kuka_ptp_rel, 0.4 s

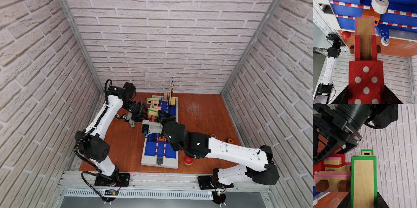R joints 71 80 78 -17 49 -63, 229 38 382, 89 40 -21, 28 -13 95, 31. L joints -17 96 103 -87 45 -114, 273 100 282, -10 -71 -69, 99 0 -14, 46. Camera -118 50 890, 63 1 -78, 2 -100 1

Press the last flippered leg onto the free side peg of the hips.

R: PTP_REL {A1 -0.34, A2 -0.02, A3 -0.24, A4 0.32, A5 0.07, A6 0.10}
R: GRIP(0.0)
L: PTP_REL {A1 -0.12, A2 0.12, A3 0.23, A4 -0.70, A5 0.13, A6 -0.11}
L: GRIP(0.1)
